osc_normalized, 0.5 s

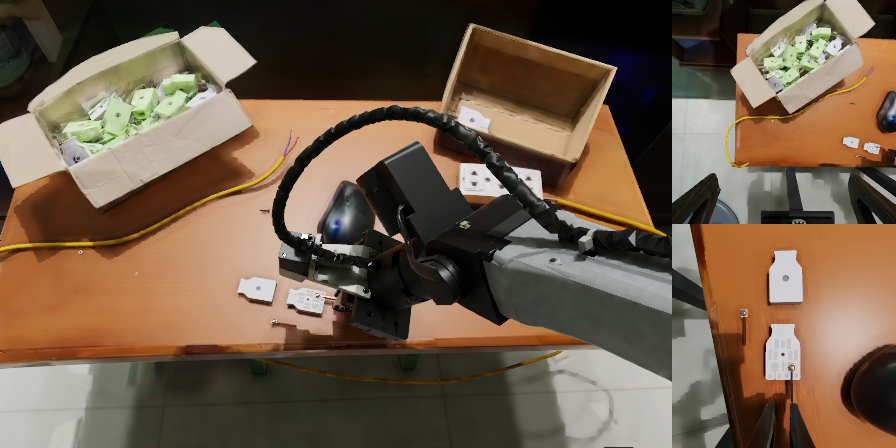R 223 -19 31, 9 48 -87, 98 -21 -2, 12. L 274 277 302, 45 0 -89, 2 -100 1, 93. Camera 54 5 553, 45 -3 -89, -3 -100 2

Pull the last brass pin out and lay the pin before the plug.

[0.015, 0.013, -0.062, 0.001, -0.004, -0.002, 0.74, 0.000, 0.000, 0.000, 0.000, 0.000, 0.000, -1.00]
